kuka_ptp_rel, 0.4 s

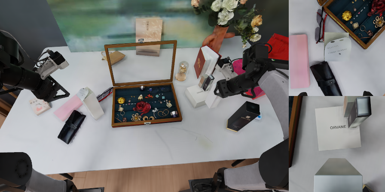R joints -16 87 81 -61 -11 -25, 345 -343 189, 41 9 -91, 19 -98 -1, 32. L joints 13 95 112 -90 26 55, 335 287 284, 33 -36 -87, -71 -70 1, 63. Camera -13 0 696, 58 -3 -82, -7 -100 -2

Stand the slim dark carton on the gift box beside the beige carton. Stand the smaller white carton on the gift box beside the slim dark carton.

R: PTP_REL {A1 -2.27, A2 4.53, A3 1.55, A4 1.93, A5 -1.36, A6 -2.39}
R: GRIP(13.5)
L: GRIP(63.9)
